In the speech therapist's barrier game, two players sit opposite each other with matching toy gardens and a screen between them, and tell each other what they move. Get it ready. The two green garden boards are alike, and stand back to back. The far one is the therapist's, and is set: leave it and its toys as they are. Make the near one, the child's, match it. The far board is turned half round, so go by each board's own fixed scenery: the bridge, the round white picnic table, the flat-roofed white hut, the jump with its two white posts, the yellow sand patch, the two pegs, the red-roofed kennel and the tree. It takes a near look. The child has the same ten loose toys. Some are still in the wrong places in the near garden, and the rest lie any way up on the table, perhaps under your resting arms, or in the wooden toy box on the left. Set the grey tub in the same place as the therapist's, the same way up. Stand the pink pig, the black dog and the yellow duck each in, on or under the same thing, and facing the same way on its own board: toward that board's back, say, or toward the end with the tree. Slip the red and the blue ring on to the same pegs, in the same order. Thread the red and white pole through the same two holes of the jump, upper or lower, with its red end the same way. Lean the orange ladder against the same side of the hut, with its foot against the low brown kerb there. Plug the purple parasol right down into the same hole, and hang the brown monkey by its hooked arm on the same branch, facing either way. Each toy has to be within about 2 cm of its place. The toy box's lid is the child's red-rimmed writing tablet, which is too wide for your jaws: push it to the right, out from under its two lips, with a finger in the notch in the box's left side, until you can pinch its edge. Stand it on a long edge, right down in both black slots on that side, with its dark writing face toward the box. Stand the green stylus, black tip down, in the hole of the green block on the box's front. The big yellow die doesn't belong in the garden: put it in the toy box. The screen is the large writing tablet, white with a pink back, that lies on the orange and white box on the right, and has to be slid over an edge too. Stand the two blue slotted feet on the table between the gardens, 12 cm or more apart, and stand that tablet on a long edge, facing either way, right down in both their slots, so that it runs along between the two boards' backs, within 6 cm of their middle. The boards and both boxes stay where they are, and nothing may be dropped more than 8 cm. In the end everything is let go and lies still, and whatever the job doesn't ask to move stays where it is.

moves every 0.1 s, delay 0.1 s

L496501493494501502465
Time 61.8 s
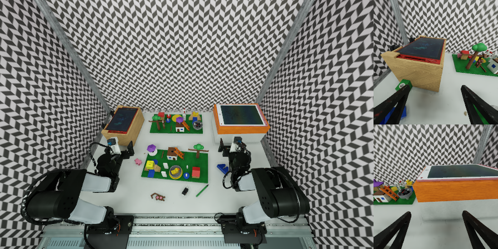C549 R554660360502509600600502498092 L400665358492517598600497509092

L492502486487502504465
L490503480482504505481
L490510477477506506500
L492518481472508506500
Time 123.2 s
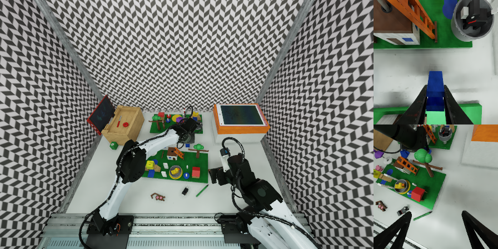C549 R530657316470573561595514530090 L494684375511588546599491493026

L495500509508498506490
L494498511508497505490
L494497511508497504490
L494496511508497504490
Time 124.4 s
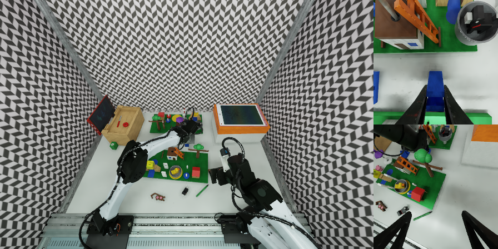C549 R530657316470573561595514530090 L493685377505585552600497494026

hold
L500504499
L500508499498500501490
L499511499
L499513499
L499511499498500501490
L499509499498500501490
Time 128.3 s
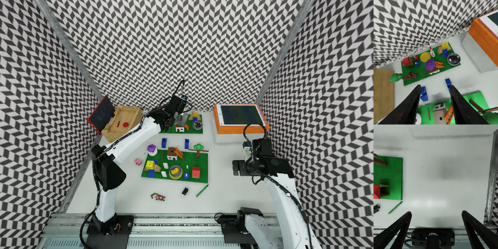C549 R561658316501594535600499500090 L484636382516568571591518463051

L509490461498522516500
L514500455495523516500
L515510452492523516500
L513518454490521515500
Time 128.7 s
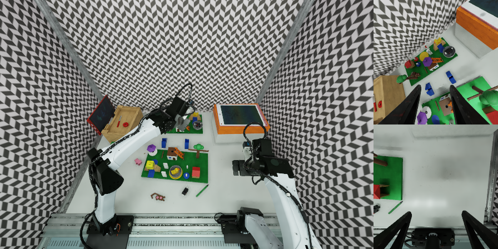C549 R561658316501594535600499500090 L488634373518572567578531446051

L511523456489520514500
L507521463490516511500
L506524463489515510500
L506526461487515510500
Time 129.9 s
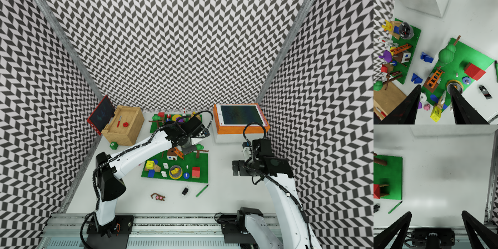C549 R561659316500594535600499500090 L497652344515591538538530412051

L496541456480511509500
L495536461482509508500
L493539459481509509500
L492538460481508508500
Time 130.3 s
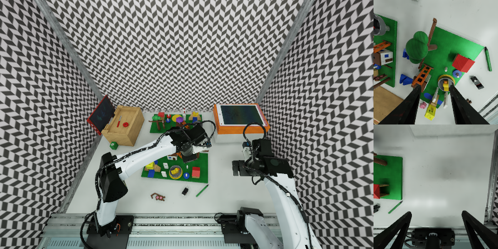C549 R561659316500594535600499500090 L497660336511596526528522407051

L491536461481507508500
L491534465483505507500
L491531471485504506500
L490528475487503505500
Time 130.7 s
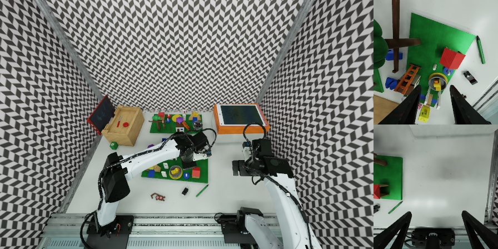C549 R561659316500594535600499500090 L496669327506599513521512403051

L491524478489502504500
L493521481490502503500
L495519482491502503500
L496517483491502502500
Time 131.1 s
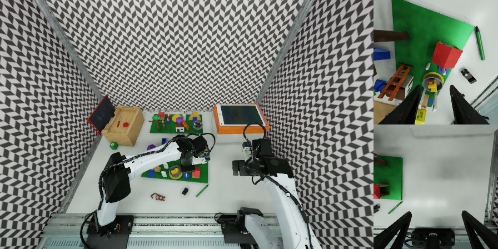C549 R561659316501594535600499500090 L494673324503600508519507402051

L495518483491501503500
L494519483491501503500
L494517484492501503500
L494515485492501502500
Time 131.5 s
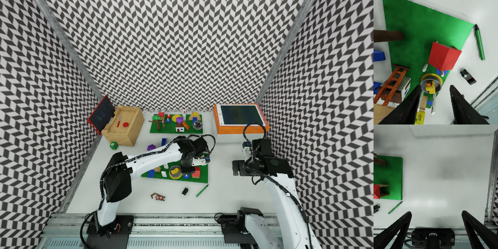C549 R561659316501594535600499500090 L494676323502600506518505402051

L495512486493501502500
L496510487493501502500
L496510487493501502500
L495510487493501502500
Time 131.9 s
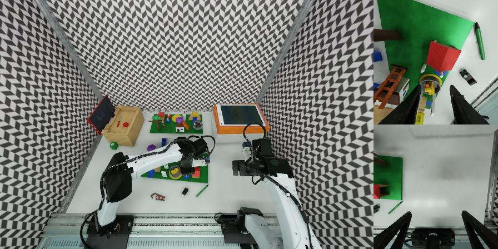C549 R561659316501594535600499500090 L494677322501600505517505402051

L495508488494500502500
L496506492496500501500
L498502495
L499501498
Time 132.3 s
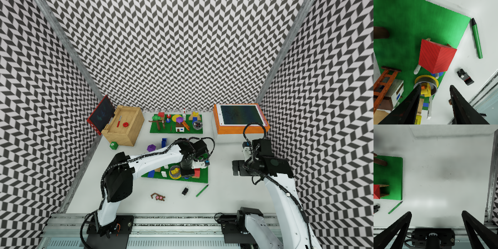C549 R561659316501594535600499500090 L493679319500600500517500401051

hold
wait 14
L501509502501499499500
L503517503
L502518503501498498500
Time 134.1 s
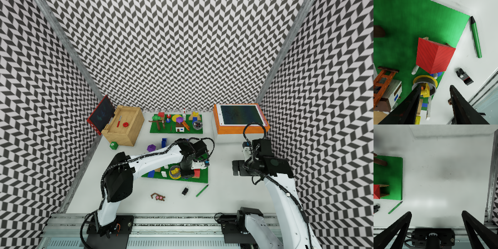C549 R561659316501594535600499500090 L493680319500600499517499401051

L502519503
L501520502500498499500
L501519502
L501516502
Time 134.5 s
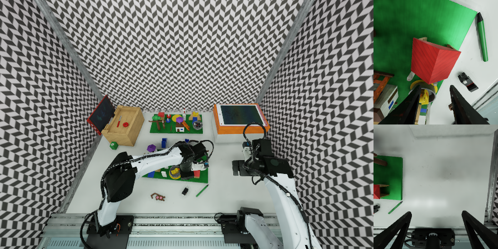C549 R561659316501594535600499500090 L493684319501600500517499401051

L500516501
L499516501
L499516500500499501500
L499514500
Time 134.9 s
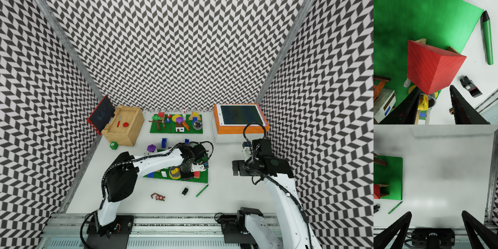C549 R561659316501594535600499500090 L493687319501600500517500402051

L499513500
L497514499499500502500
L497512499
L497511500
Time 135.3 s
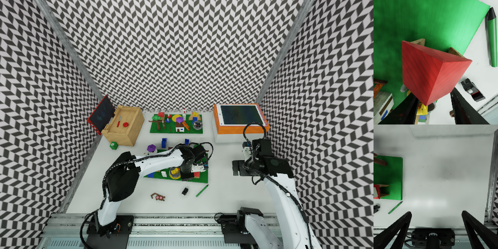C549 R561659316501594535600499500090 L493689319501600499517499402051

L498508500
L498507500
L498507500
L498507500
L498507500
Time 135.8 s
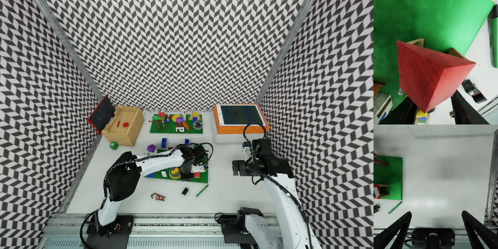C549 R561659316501594535600499500090 L493690318500600499517499402051

L498505500
L499502501
hold
hold
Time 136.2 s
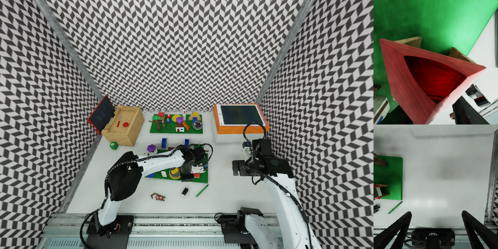C549 R561659316501594535600499500090 L492692318499600498517499402051

hold
L500499500500500500472
L500499500500500500472
L500499500500500500484
L501499499500500499490
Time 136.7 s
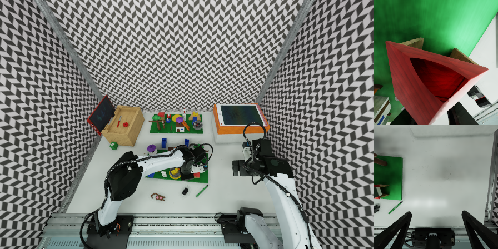C549 R561659316501594535600499500090 L493692319500600499517500402033

L501499499500500499490
L501499499500500499490
L498481498
L497462497499500500490
L495454499
L493449501500501500490
L483454497500508498490
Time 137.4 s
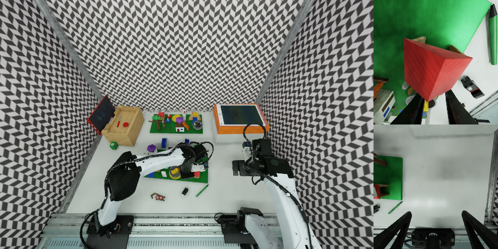C549 R561659316501594535600499500090 L492687319498600499517499402033

L477459495501515497490
L476464499502521496490
L480469505503525495490
L491482513502526497490
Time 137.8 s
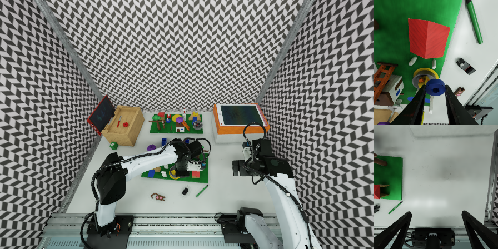C549 R561659316501594535600499500090 L488678317499600499507499400033

L497493518501526499490
L508500523501523499490
L515504526501519499490
L516508524501516499490
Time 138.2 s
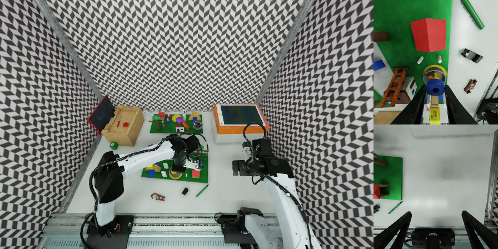C549 R561659316501594535600499500090 L487675323501600501482501402033

L511505518500512499490
L509504513500509499490
L508503510500507499490
L508505508500505499490
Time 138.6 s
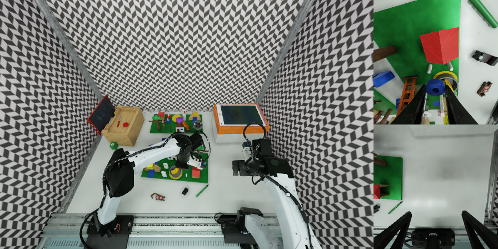C549 R561659316501594535600499500090 L491678328501600501472501404033

L507506506500504500490
L507505507500504499490
L508503507500503499490
L509503507501503498490
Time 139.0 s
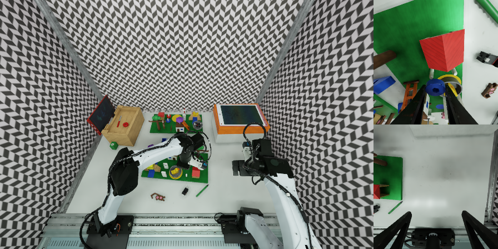C549 R561659316501594535600499500090 L493681329500600500468500405033

L508502507501503498490
L506501505
L505499504
L505498504
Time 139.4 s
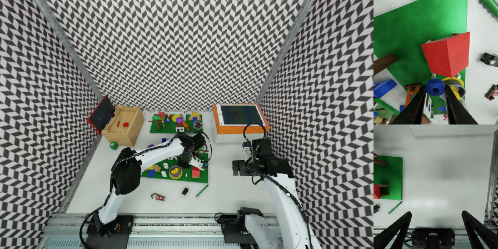C549 R561659316501594535600499500090 L494683330500600500466500406033

L505497504
L505497504
L504498503
L502499502
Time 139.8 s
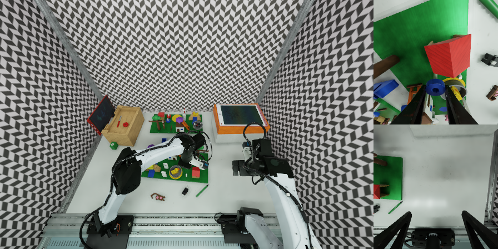C549 R561659316501594535600499500090 L495682330501600501465501406033

hold
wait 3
L498502500499500501490
L496505500
L496505500
